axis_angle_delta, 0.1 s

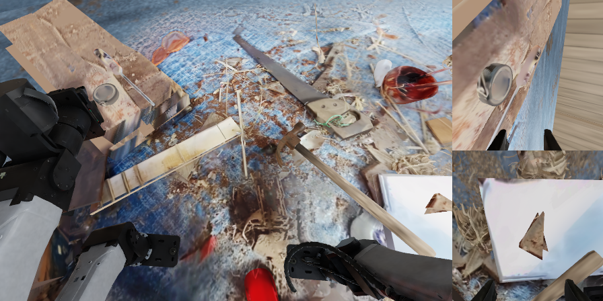R 153 -481 163, -2 -17 -98, -100 9 0, 57. L 300 329 217, 85 31 -42, 39 14 91, 31. Camera 51 -4 567, 37 6 -93, 7 -100 -4

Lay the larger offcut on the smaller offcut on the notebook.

right position: -0.3 0.4 0.4; rotation: 0.99 -0.12 0.01 0.4; gripper: 5.8
left position: 0.0 0.0 0.0; gripper: 3.2
